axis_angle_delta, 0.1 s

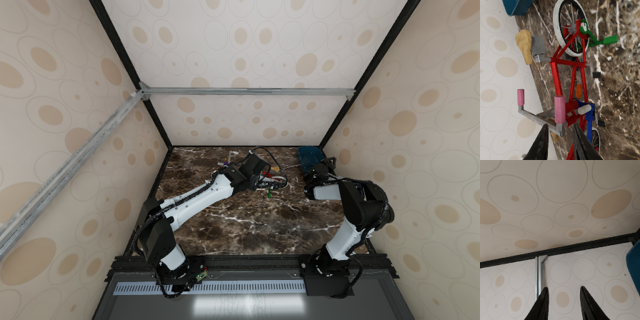R 428 -424 217, 60 -80 8, 24 8 -97, 32. L 331 -25 224, 60 -36 -72, -67 26 -69, 25. Camera -55 63 793, 65 -1 -76, -1 -100 1

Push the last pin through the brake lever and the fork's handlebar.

right position: 0.0 0.0 0.0; rotation: 0.43 -0.68 0.59 0.2; gripper: 3.3
left position: 0.3 -0.2 -0.4; rotation: 0.09 0.82 -0.56 0.1; gripper: 2.5
